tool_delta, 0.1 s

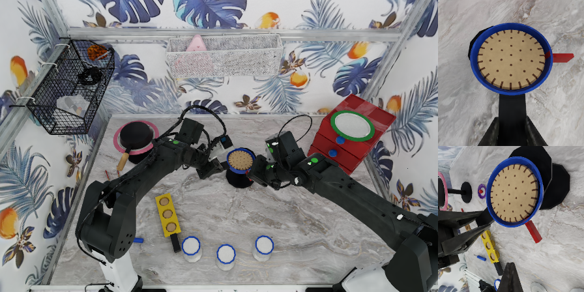R 101 682 431, -52 76 39, 78 61 -16, 0. L 4 725 489, 62 75 24, 39 -2 -92, 28. Camera 874, 0 78 62, 100 -1 0

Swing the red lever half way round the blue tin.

R500500500500500500500 L518512487499508504472
